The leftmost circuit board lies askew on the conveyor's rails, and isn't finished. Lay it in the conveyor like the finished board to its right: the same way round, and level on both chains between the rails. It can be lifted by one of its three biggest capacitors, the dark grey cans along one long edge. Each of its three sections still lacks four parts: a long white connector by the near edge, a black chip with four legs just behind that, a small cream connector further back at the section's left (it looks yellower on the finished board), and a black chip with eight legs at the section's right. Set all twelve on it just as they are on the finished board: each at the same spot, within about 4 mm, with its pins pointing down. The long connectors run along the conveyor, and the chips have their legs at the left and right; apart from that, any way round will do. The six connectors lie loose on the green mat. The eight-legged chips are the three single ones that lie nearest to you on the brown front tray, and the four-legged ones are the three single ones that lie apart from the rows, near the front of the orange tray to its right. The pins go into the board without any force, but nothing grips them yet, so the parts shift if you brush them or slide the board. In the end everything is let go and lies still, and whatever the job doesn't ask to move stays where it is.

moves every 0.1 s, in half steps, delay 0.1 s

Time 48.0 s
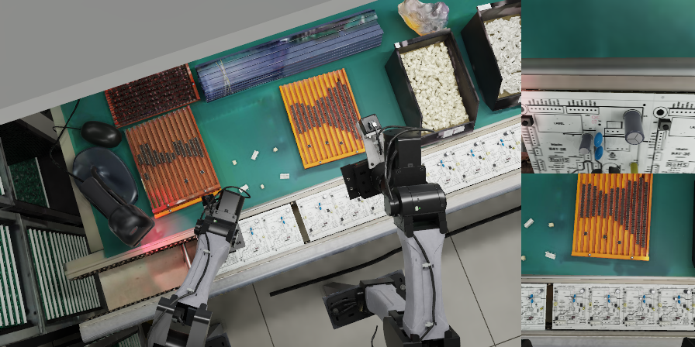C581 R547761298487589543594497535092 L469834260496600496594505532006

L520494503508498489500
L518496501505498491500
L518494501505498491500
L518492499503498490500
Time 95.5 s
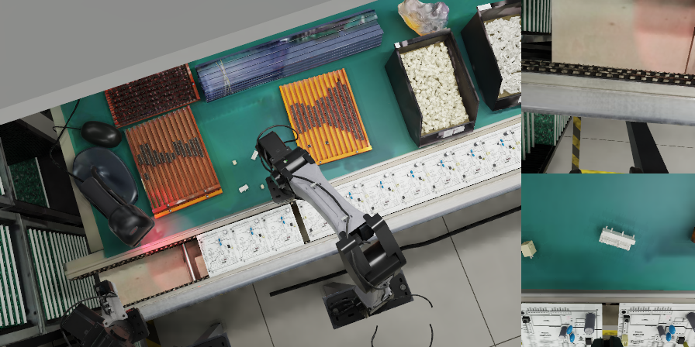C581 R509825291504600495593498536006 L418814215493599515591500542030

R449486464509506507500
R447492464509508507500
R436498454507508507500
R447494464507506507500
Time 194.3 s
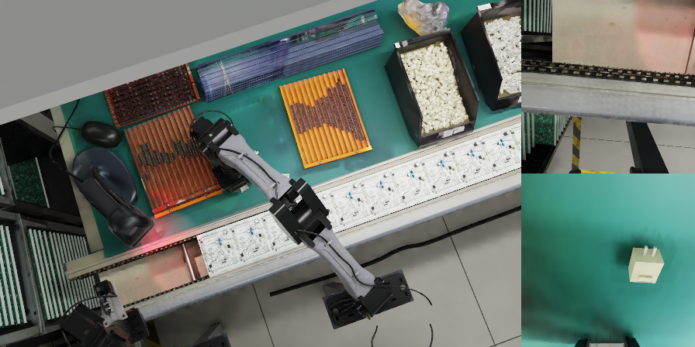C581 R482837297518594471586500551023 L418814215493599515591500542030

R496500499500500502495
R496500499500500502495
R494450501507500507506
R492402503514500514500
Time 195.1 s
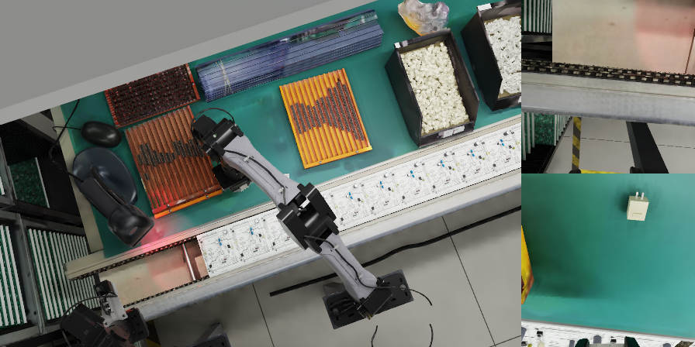C581 R482826296512596475586502551023 L418814215493599515591500542030

R529460456543508508500
R521474469557510514500
R513474480566512522500
R508472489571514529500
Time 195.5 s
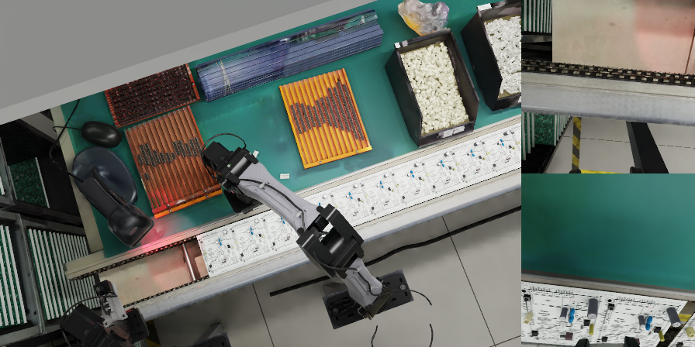C581 R490824283511598486586498550023 L418814215493599515591500542030

R503470494572514533500
R502472498572516533500
R500474498570518535500
R500474498570518535500
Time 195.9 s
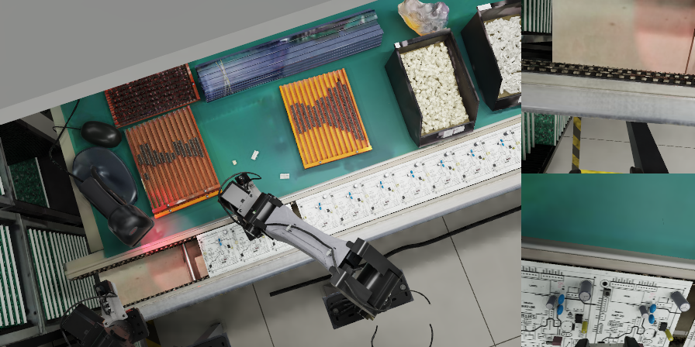C581 R495825274501599510588494548023 L418814215493599515591500542030

R503472496569518537500
R503468496569520539500
R503466496569520540500
R503464496569522542500
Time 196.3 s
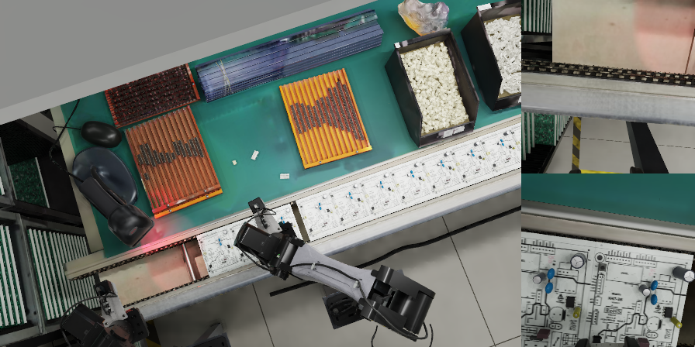C581 R500828266492594534589491546023 L418814215493599515591500542030

R505466495568522546500
R505466495566522548500
R497460510552522542500
R489464519541522538500
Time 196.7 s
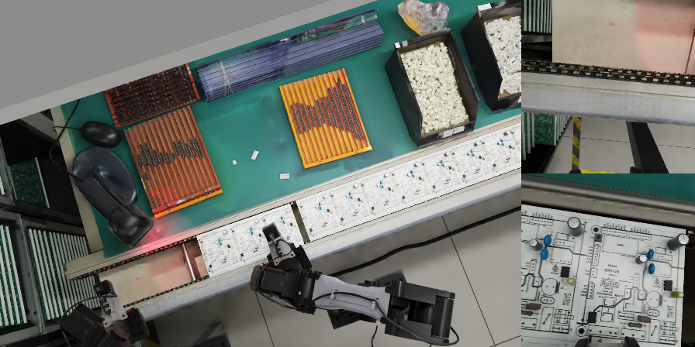C581 R505832259482582555589490544023 L418814215493599515591500542030

R487470520533522535500
R494484511528518530500
R497490508525516524500
R494482511521514521500
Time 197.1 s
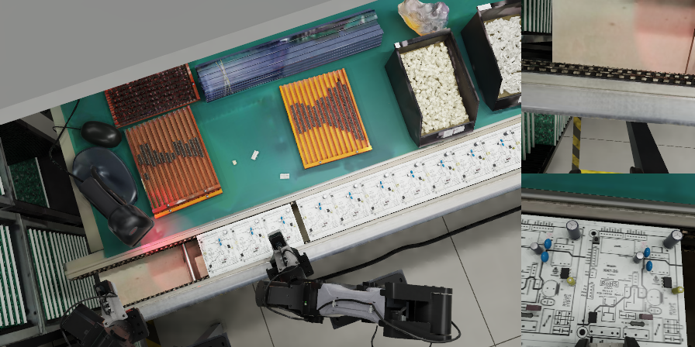C581 R505833258478574564592493540023 L418814215493599515591500542030

R490478515519512521500
R489480519517512519500
R493488517516510516500
R494488515514510514500
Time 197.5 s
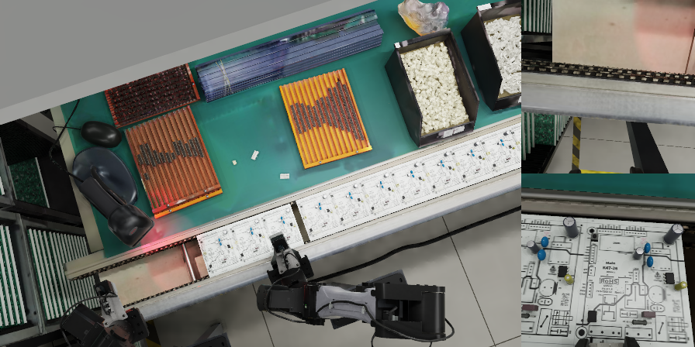C581 R505835258477571566592495538023 L418814215493599515591500542030

R492486515514510514500
R490486515514508514500
R492482515514508514500
R494480513512508512500
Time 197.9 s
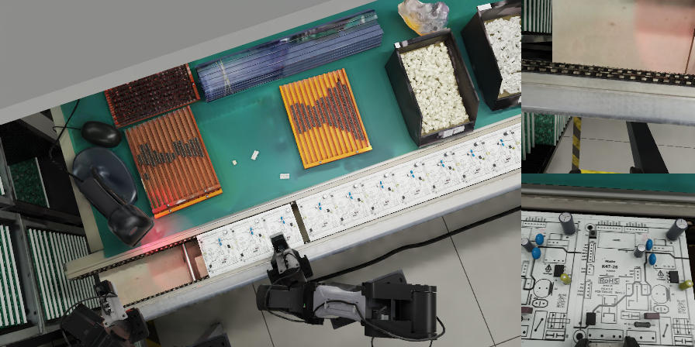C581 R505837258477571567593496537023 L418814215493599515591500542030

R496480512511506510500
R496480512511506510500
R496480512511506510500
R496480512511506510500
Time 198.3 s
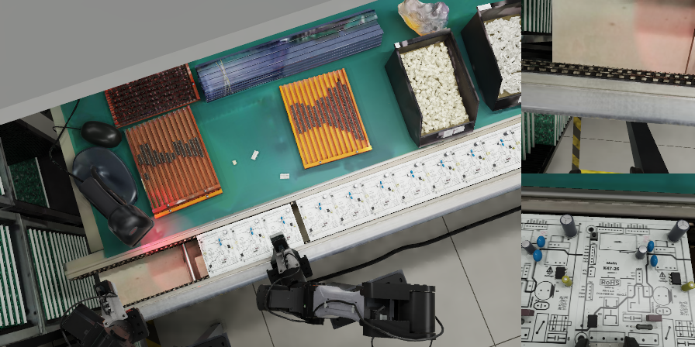C581 R505837258476570567593497537023 L418814215493599515591500542030

R498480512511506508500
R497482508509506507500
R497486506507504507500
R497490504503502505500
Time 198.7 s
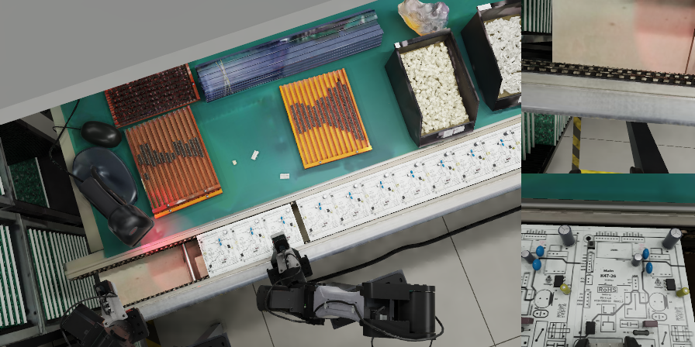C581 R505835259476567570594497535023 L418814215493599515591500542030

R498492502
R498496500
hold
hold
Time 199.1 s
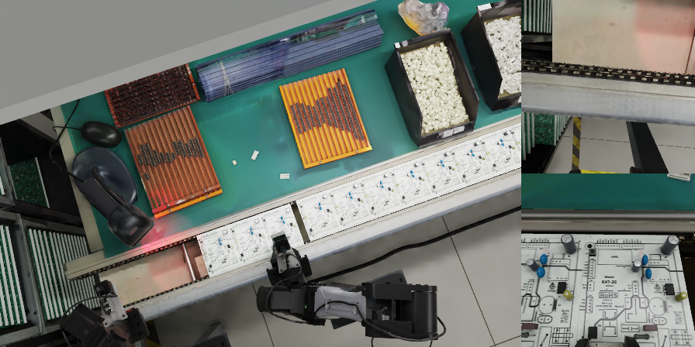C581 R504834260475565571594499534023 L418814215493599515591500542030

hold
R500508500
R500512500
R500518498
R502524498
R502522498
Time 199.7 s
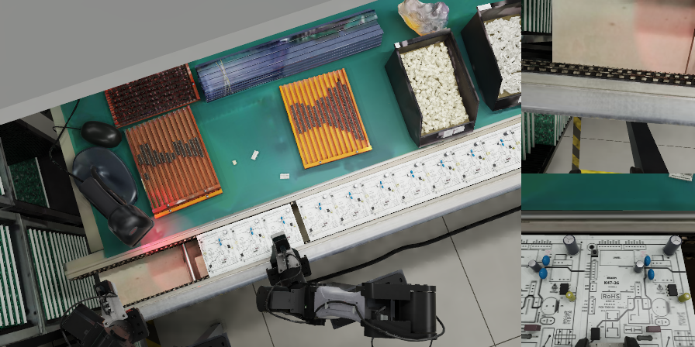C581 R504835260475565572594499534023 L418814215493599515591500542030

R500514498
R500510500
R500510498
R502510498
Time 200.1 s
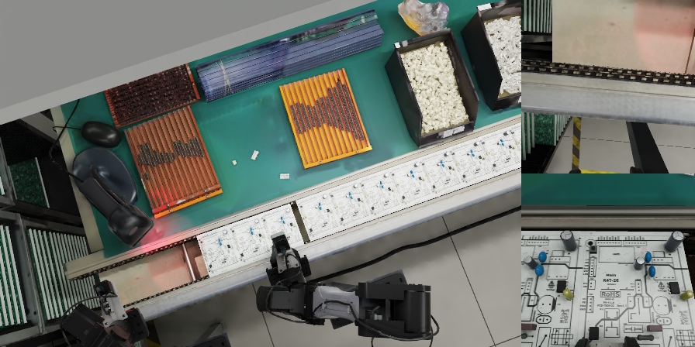C581 R504836260475565572594499534023 L418814215493599515591500542030

R504510499
R504508499
R502506498
R500504498
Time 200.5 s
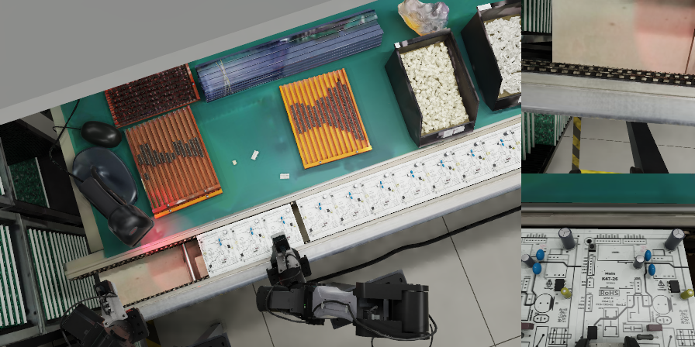C581 R504836260475565572594499534023 L418814215493599515591500542030

hold
hold
hold
R500500500500500500514
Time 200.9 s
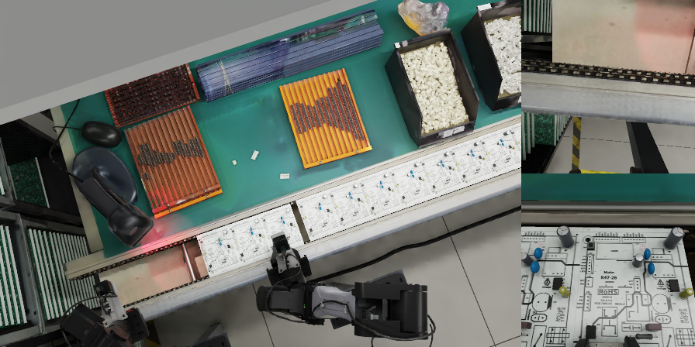C581 R504837260476566571594498534023 L418814215493599515591500542030

R500500500500500500512
R500500500500500500508
hold
hold
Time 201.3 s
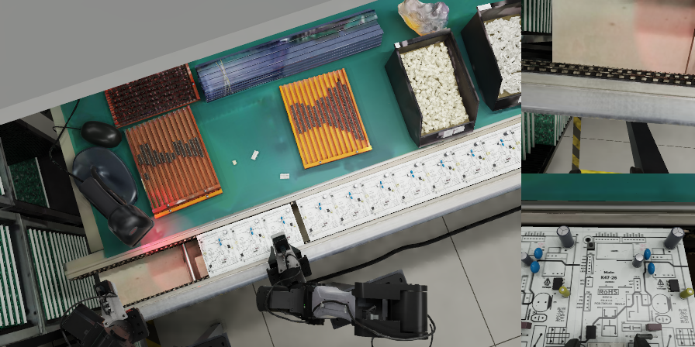C581 R504837260476566571594498534034 L418814215493599515591500542030

hold
R498474500
R496446501
R495452503486500496500
R493468505475500492500
R504496503460498482507
R512510500453496475507
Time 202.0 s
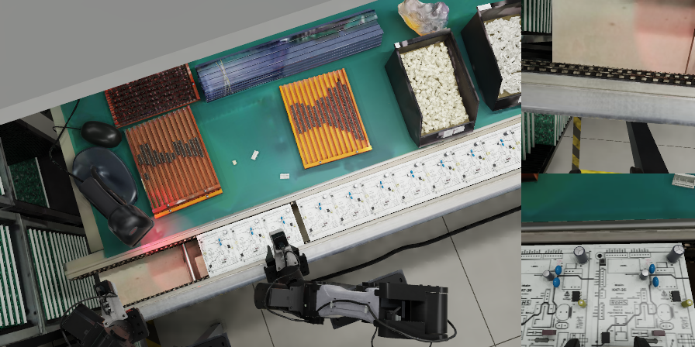C581 R503831260475569568595502533036 L418814215493599515591500542030

R507506493449492476500
R502502488447492478500
R502502486445490478500
R506506485443490477500
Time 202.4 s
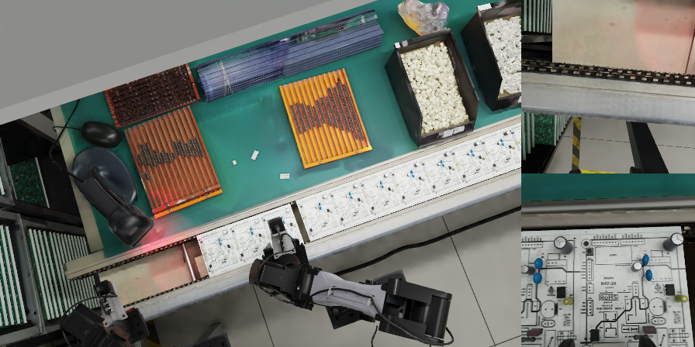C581 R503832262483585551595501531040 L418814215493599515591500542030

R511510481443490475500
R511510479441488475500
R511506479441488477500
R511504479440490479500
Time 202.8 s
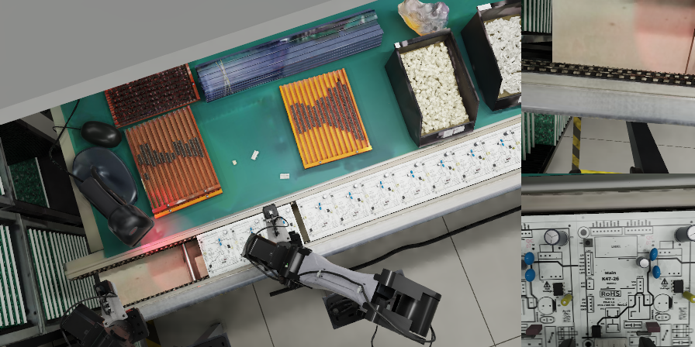C581 R503834262491596528595500531040 L418814215493599515591500542030

R511504477456490485500
R512508475469490491500
R511510477481492495500
R508506485486496496500
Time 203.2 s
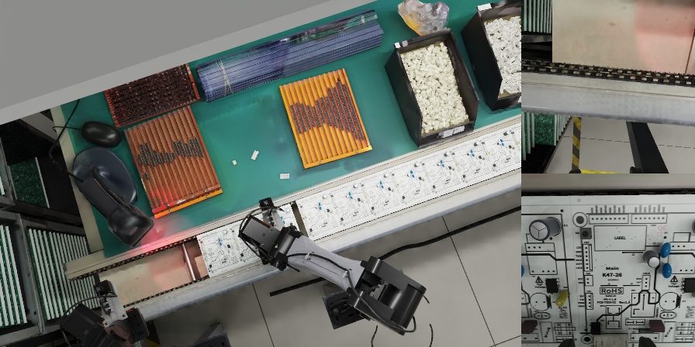C581 R503835261496599511594500533040 L418814215493599515591500542030

R510510489488498496500
R509510491490498497500
R507508493492498497500
R507506495492498499500
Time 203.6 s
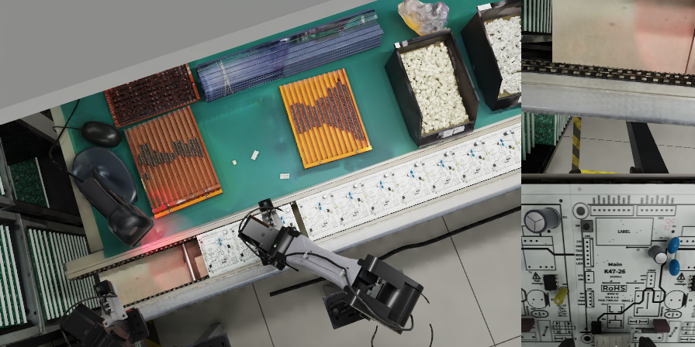C581 R503837260497600508594500534040 L418814215493599515591500542030

R507504495494498499500
R507502495494498499500
R507502495494498499500
R507502495494498499500
R507502495494498499500
R507502495
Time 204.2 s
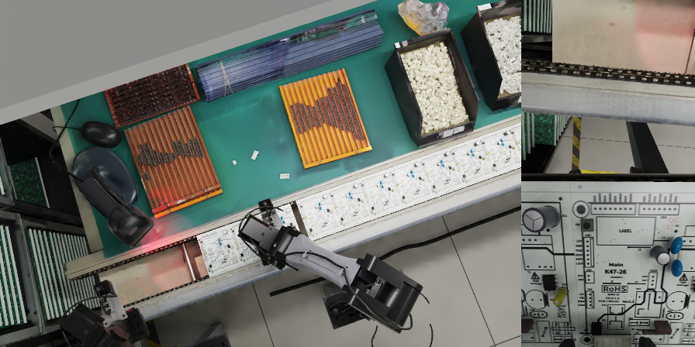C581 R503837260497600507594500534040 L418814215493599515591500542030

R507502495
R505500497
R507500497
R507500497
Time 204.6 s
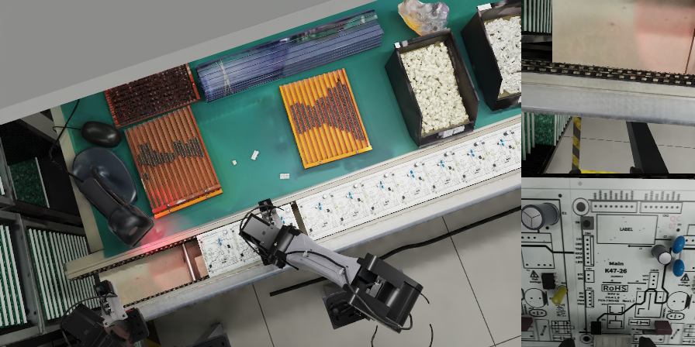C581 R503837260497600506594501535040 L418814215493599515591500542030

R504500499
hold
hold
hold
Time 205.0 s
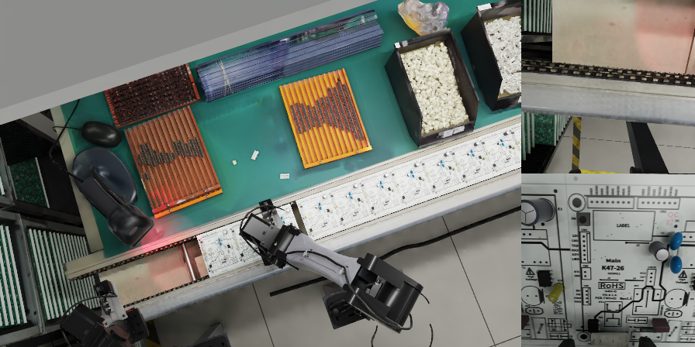C581 R504837260498600505594500535040 L418814215493599515591500542030

hold
hold
R500500502500500500495
R500500502500500500495
R500500500500500500492
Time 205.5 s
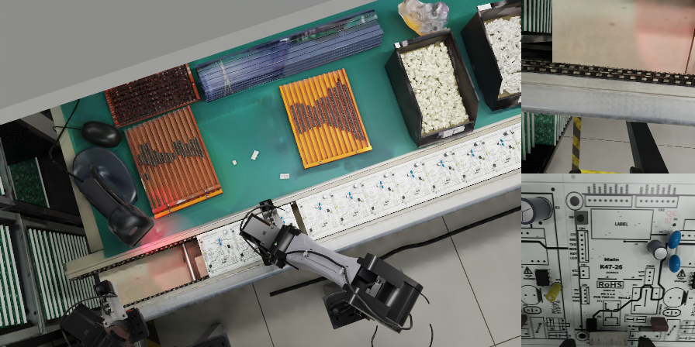C581 R504837260498600505594500535038 L418814215493599515591500542030

R498500500500500500492
R498500500500500500492
R498498500500500500492
R498498500500500500492
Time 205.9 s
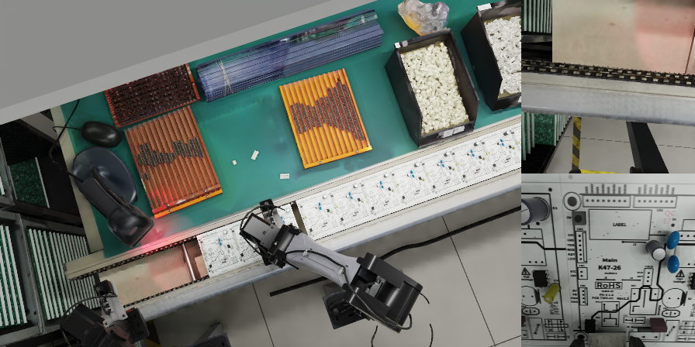C581 R504837260498600505594500535027 L418814215493599515591500542030

R498498500500500500492
R496498501502500502492
R496498501502500502495
R496498501502500500495
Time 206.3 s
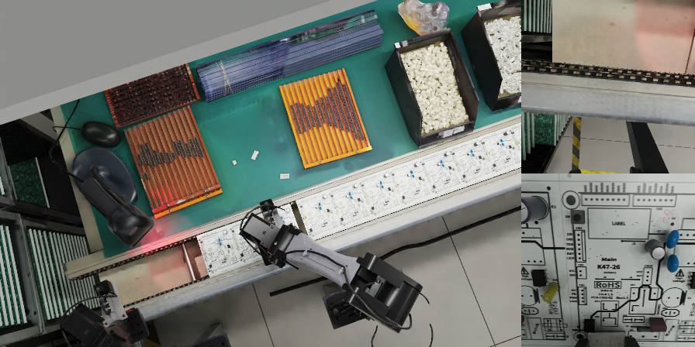C581 R504837260498600505594500535023 L418814215493599515591500542030

R496448501502500500506
R493400503
R493404503511502506500
R498432498523502511500
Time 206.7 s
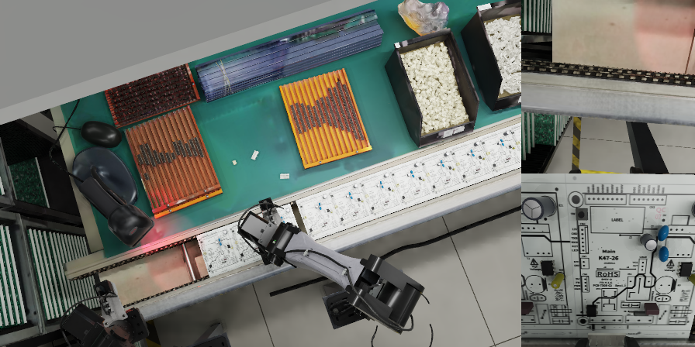C581 R503831260499600505594500535023 L418814215493599515591500542030

R514476486529502508500
R518502488535504507500
R508508501543506512500
R492502515549508521500
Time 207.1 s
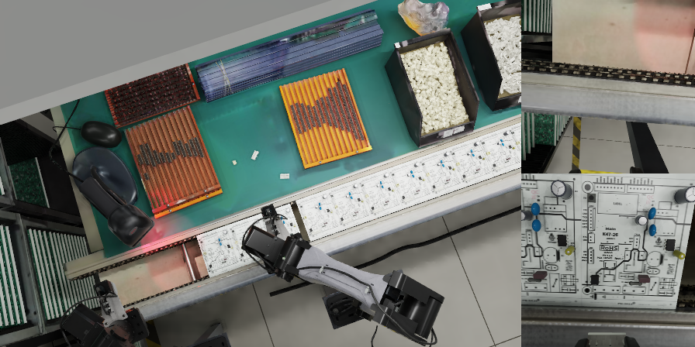C581 R506827256497599515593498538023 L418814215493599515591500542030

R483504522549508525500
R478506525545510527500
R476500527535510523500
R474498526525510520500
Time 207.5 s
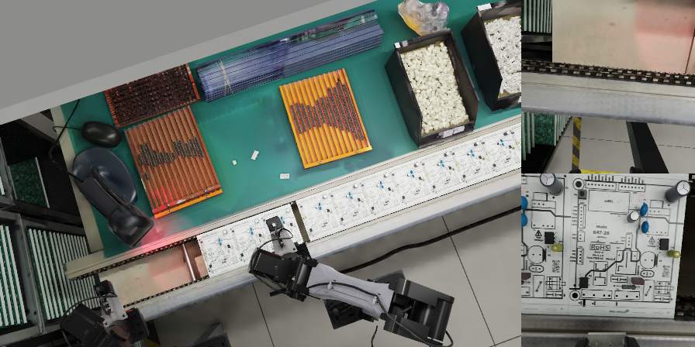C581 R508831256493595531592494538023 L418814215493599515591500542030

R474496524519508519500
R479504519516506516500
R486510514512506512500
R486508512511506510500
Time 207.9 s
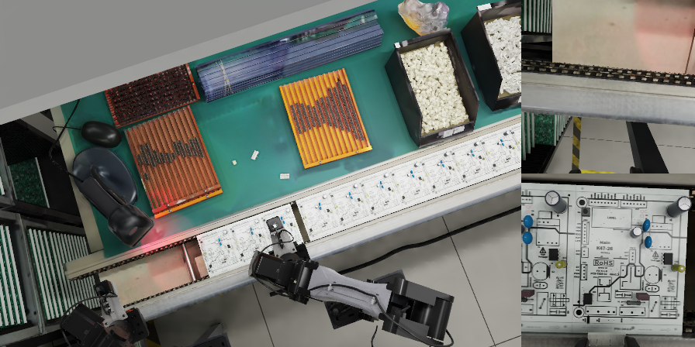C581 R506833257489592536593497536023 L418814215493599515591500542030

R486508512509504509500
R488510510509504509500
R491506509509504507500
R491502509509504507500
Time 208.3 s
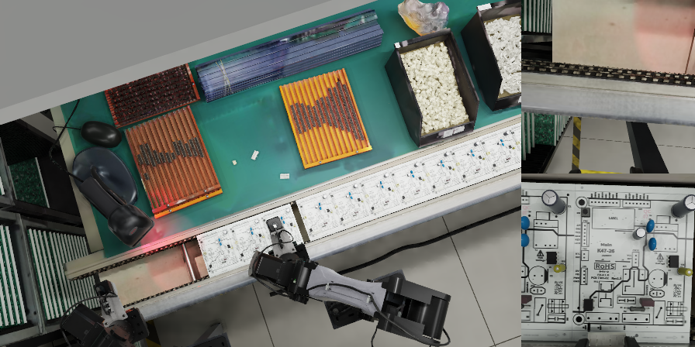C581 R506835258489592537593497536023 L418814215493599515591500542030

R488498510509504507500
R488496510509504509500
R491498509509504507500
R493498509509504507500
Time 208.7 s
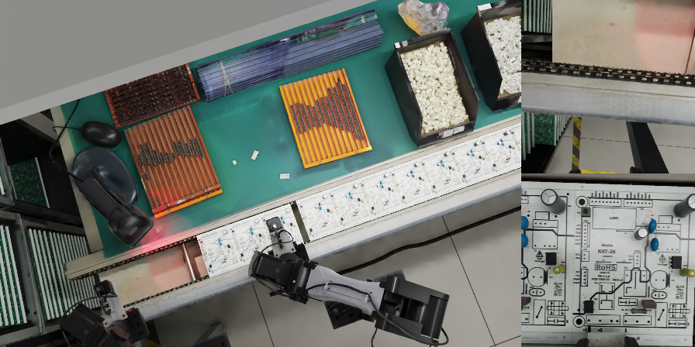C581 R506835258488592537593497536023 L418814215493599515591500542030

R493496507507504505500
R495496507505502505500
R495496505
hold
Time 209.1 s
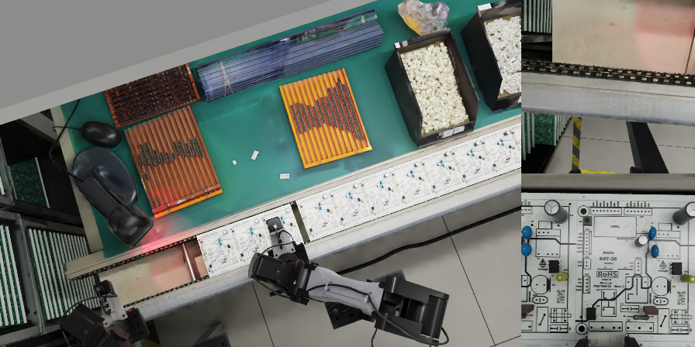C581 R505835259487590540594498535023 L418814215493599515591500542030

hold
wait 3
R500506498
R500512498
R500516500
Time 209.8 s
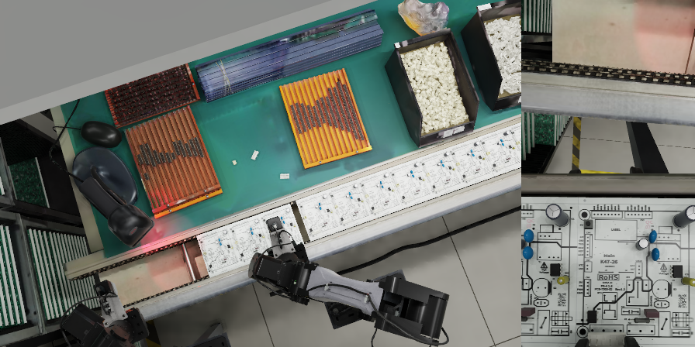C581 R505835259486590541594499534023 L418814215493599515591500542030

R498518500
R498516500
R498510500
R496506499
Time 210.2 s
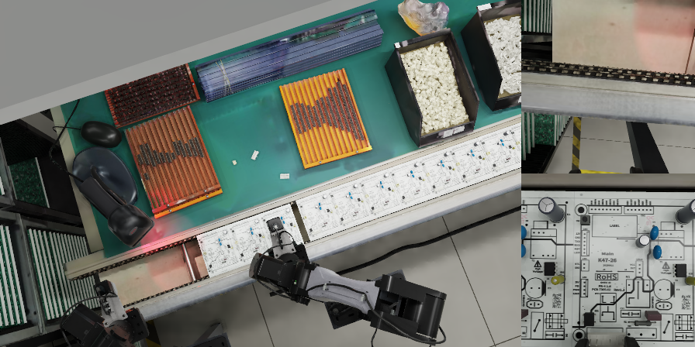C581 R505837259486590541594499534023 L418814215493599515591500542030

R498504500
R498504500
R500504500
R500504500
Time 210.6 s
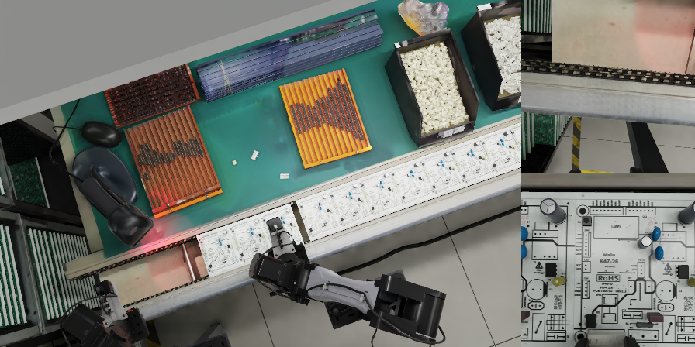C581 R505837259486590541594499534023 L418814215493599515591500542030

hold
hold
hold
R498500500498500500514
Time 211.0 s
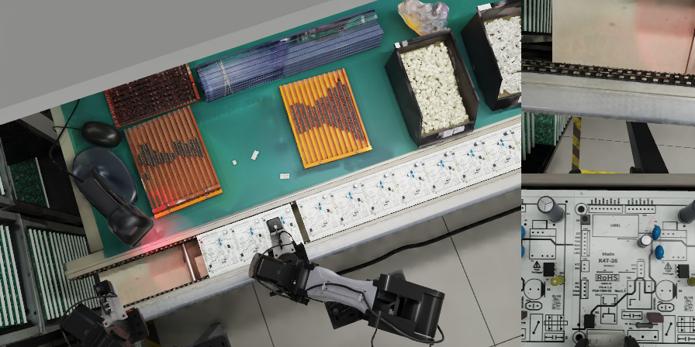C581 R505837259486590541594499534023 L418814215493599515591500542030

R498500500498500500511
R498500500500500500507
hold
R496498501
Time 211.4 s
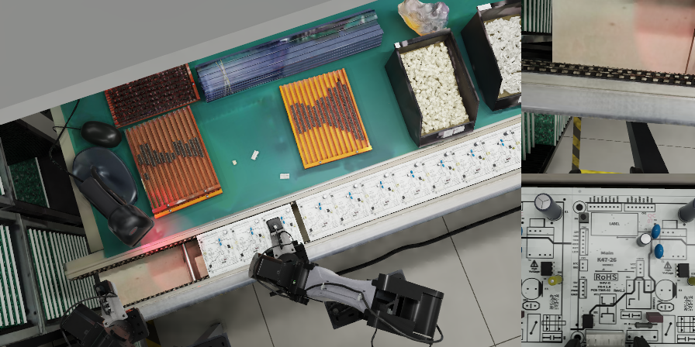C581 R505838259487590541594498534034 L418814215493599515591500542030

R496498501
R496448501
R493398503
R479394529509498505500
R478418551517498507500
R493466560518496499500
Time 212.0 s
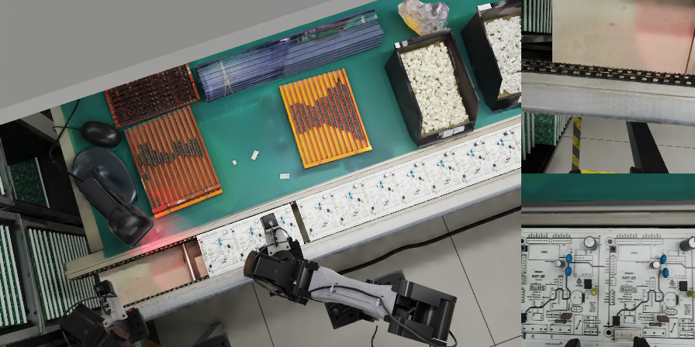C581 R499825261480588544594504535034 L418814215493599515591500542030

R491492572525496496500
R470496582530494502500
R459496583531492509500
R455496588534492513500
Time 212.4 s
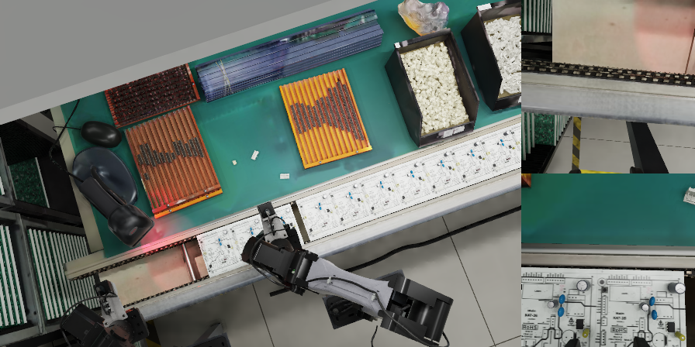C581 R498825270481584550593500536034 L418814215493599515591500542030

R452498590538492516500
R463500575533494511500
R460490577534494513500
R455474584536494515500
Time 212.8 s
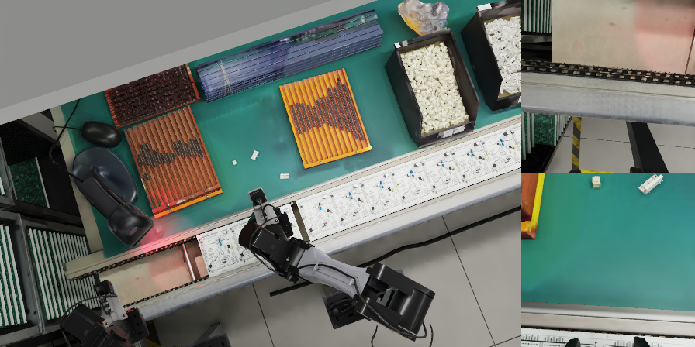C581 R492827281475576560592499539034 L418814215493599515591500542030

R465474572532496513500
R465474576532496513500
R458470579534496515500
R463472569530498515500
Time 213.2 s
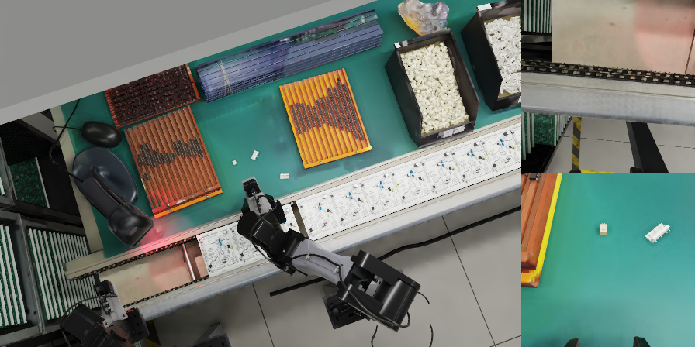C581 R487827291470567568591499541034 L418814215493599515591500542030

R461472569530498515500
R458464567530498517500
R460468567530498517500
R467470558526498516500
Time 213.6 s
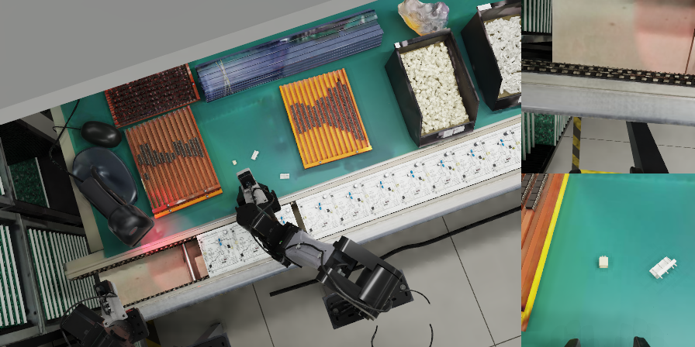C581 R484829298468560573591497542034 L418814215493599515591500542030

R471474546522498513500
R474474541518498513500
R475478535514498512500
R479482533513500510500
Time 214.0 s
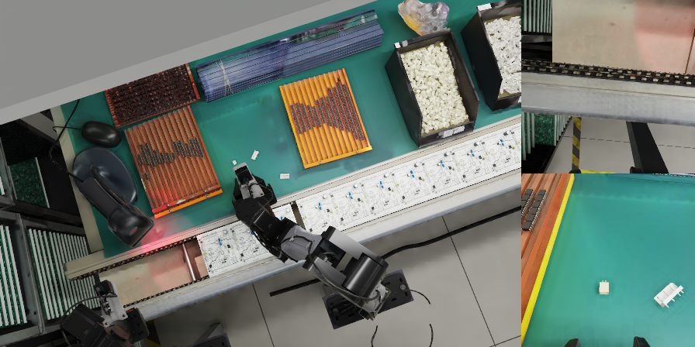C581 R481830303466554577590496543034 L418814215493599515591500542030

R479486529511500510500
R479488529509498509500
R484488528509498509500
R484484524509498509500
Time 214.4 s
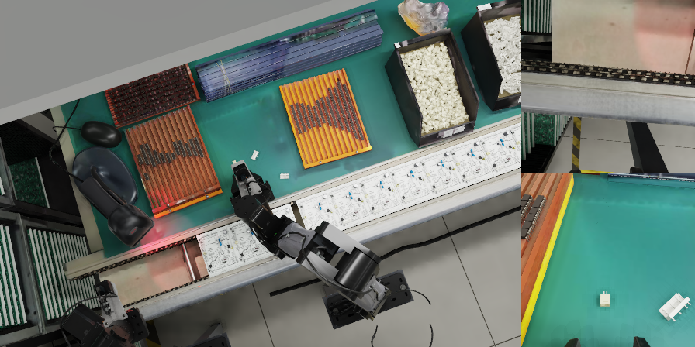C581 R480831305466553578591496542034 L418814215493599515591500542030

R485482518507498507500
R484480514507498507500
R484480514507498507500
R486482512507498507500
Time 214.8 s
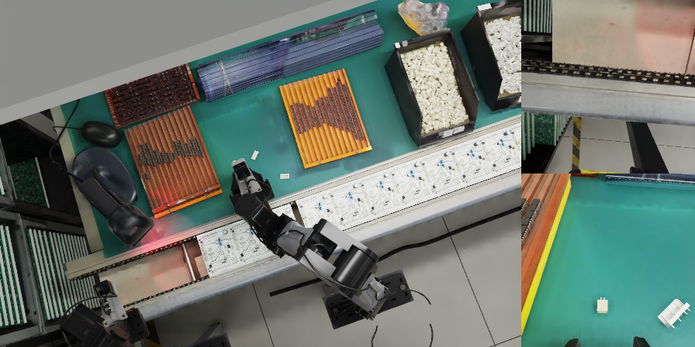C581 R480831307466552578591496542034 L418814215493599515591500542030

R486482512507498507500
R488484510505498507500
R493488507
R497494504
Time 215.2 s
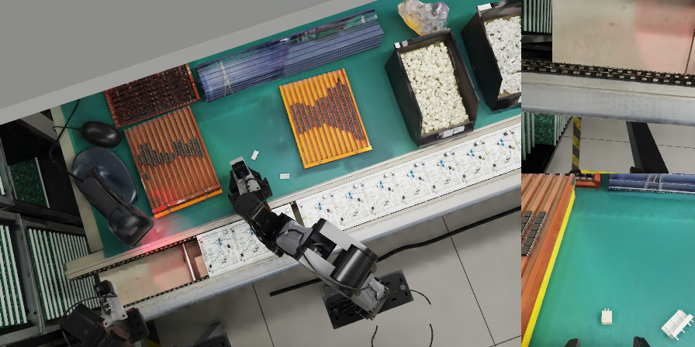C581 R478829308464549579591497542034 L418814215493599515591500542030

hold
hold
hold
hold
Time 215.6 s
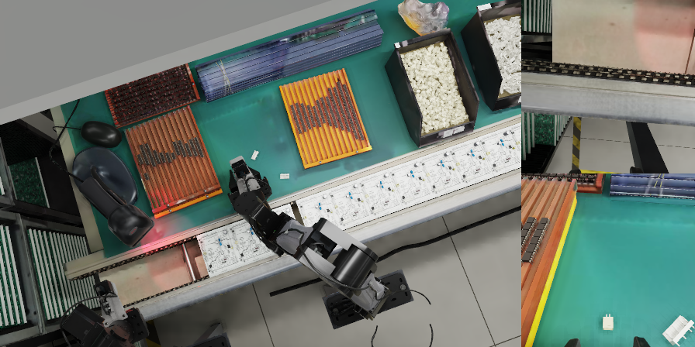C581 R478829308463548579590498543034 L418814215493599515591500542030

R497510510
R493516517
R493516517
R492514515
R490510513
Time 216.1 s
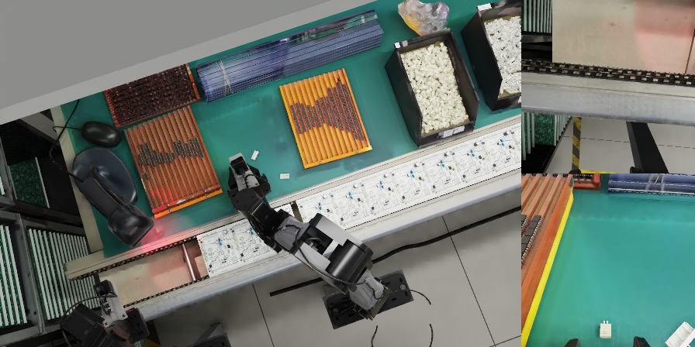C581 R477831310464549579591498542034 L418814215493599515591500542030

R490508515
R495514509
R497516504
R498516500
